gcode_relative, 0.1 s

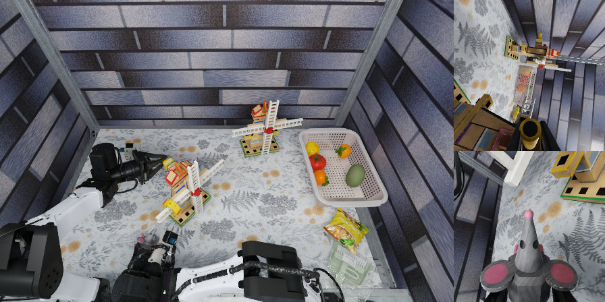R 134 184 114, 79 44 -43, -2 -68 -73, 41. L 390 152 209, 55 -80 -25, 19 -17 97, 18. Camera -120 -59 874, 64 0 -77, 0 -100 0

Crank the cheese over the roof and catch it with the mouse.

T1 G91 G1 X0.0 Y-1.2 Z-0.5 A0.0 B0.0 C0.0 S0.0
T2 G91 G1 X-0.1 Y0.6 Z0.4 A0.0 B0.0 C0.0 S0.0
